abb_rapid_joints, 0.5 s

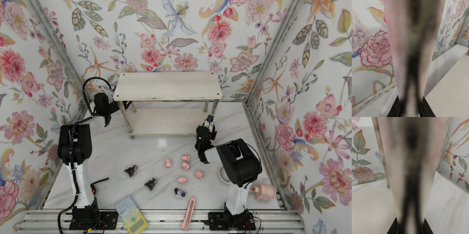R joints 22 107 42 53 44 8, 456 -251 128, 91 -39 -15, -40 -92 0, 23. L joints 2 127 87 28 43 7, 601 213 178, 74 -65 -15, -66 -75 1, 24. Camera -125 -57 876, 64 0 -77, 0 -100 0
T_ROB_R: MoveAbsJ [21.5,107.0,41.9,53.2,44.4,8.2], vmax, fine, tool0;
T_ROB_R: g_MoveTo 23.1;
T_ROB_L: MoveAbsJ [1.5,126.7,87.4,27.5,42.9,6.5], vmax, fine, tool0;
T_ROB_L: g_MoveTo 24.0;

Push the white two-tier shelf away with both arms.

T_ROB_R: MoveAbsJ [23.4,105.1,40.3,52.9,44.5,7.2], vmax, fine, tool0;
T_ROB_R: g_MoveTo 17.9;
T_ROB_L: MoveAbsJ [1.9,129.4,90.7,26.8,42.1,6.3], vmax, fine, tool0;
T_ROB_L: g_MoveTo 17.7;
